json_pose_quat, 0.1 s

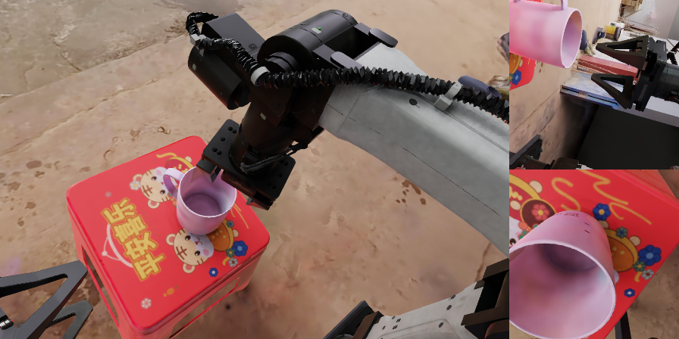R 314 -163 157, 3 2 -100, -88 -48 -4, 56. L 276 55 200, 22 -95 -23, 22 -19 96, 78. Camera 202 13 544, 26 -48 -84, -55 -79 28
{"right": {"position": [0.314, -0.163, 0.157], "rotation": [0.016, -0.859, 0.512, -0.008], "gripper": 0.056}, "left": {"position": [0.276, 0.055, 0.200], "rotation": [0.619, 0.770, 0.156, 0.017], "gripper": 0.078}}

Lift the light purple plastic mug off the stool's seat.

{"right": {"position": [0.313, -0.165, 0.150], "rotation": [0.011, -0.855, 0.519, -0.008]}}
